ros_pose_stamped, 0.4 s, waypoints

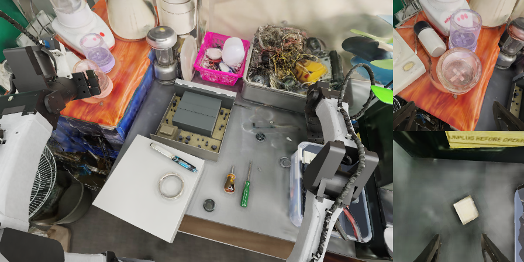R 484 -427 31, -5 -51 -86, -99 11 -1, 51. L 464 376 277, 80 23 -56, 30 -95 3, 93. Camera 84 9 699, 50 4 -86, 9 -100 1
right_pose: {position: {x: 0.4838, y: -0.4266, z: 0.0307}, orientation: {x: 0.643, y: -0.720, z: 0.180, w: 0.192}}
right_gripper: {position: 0.0507}
left_pose: {position: {x: 0.4636, y: 0.3760, z: 0.2767}, orientation: {x: -0.872, y: -0.139, z: -0.465, w: 0.059}}
left_gripper: {position: 0.0932}

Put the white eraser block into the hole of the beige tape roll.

right_pose: {position: {x: 0.4786, y: -0.4588, z: 0.0328}, orientation: {x: 0.644, y: -0.715, z: 0.187, w: 0.198}}
right_gripper: {position: 0.0517}
left_pose: {position: {x: 0.4637, y: 0.3761, z: 0.2765}, orientation: {x: -0.872, y: -0.139, z: -0.466, w: 0.059}}
